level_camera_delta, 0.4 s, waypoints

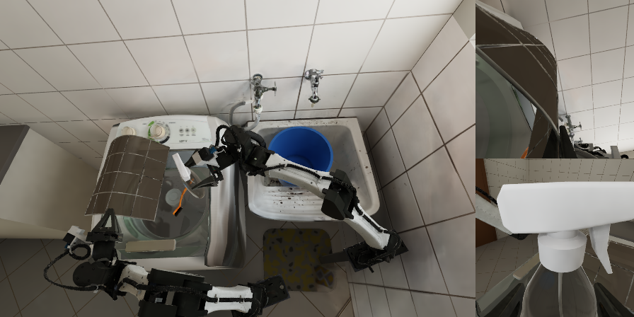R -208 626 259, -88 1 -48, -48 -13 87, 71. L -472 671 167, -4 -6 100, 18 -98 -5, 3. Camera 1217, -9 89 45, 100 10 0

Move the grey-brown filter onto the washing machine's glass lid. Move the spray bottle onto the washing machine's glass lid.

R496516493496497492460 L469514500501503497497
